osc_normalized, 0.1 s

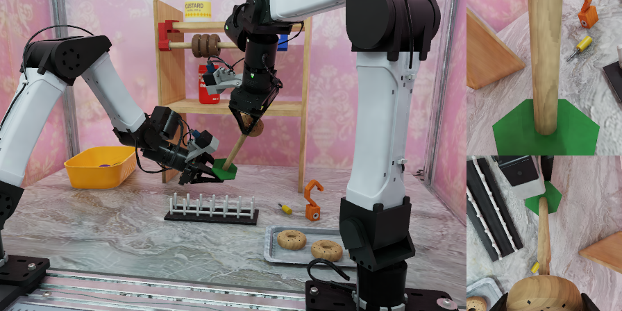R 314 -92 218, 46 15 -87, 86 -31 40, 55. L 412 -5 65, 18 -90 -40, -86 6 -51, 20. Camera -508 -185 358, 96 15 -25, 16 -99 0

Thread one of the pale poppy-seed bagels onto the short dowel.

[0.019, 0.016, -0.024, 0.000, 0.000, 0.000, 0.10, 0.005, 0.004, 0.002, 0.004, -0.005, 0.005, 0.84]
